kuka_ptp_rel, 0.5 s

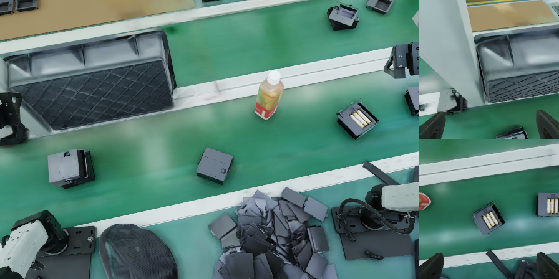R joints -13 78 98 -84 -6 -11, 275 -462 297, 44 1 -90, -1 -100 -1, 94. L joints 19 51 64 -49 16 11, 269 463 298, 83 -1 -56, -1 -100 0, 94. Camera -148 7 884, 43 -1 -90, -7 -100 -2

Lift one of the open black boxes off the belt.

R: PTP_REL {A1 -2.71, A2 0.98, A3 -4.75, A4 4.77, A5 3.58, A6 7.66}
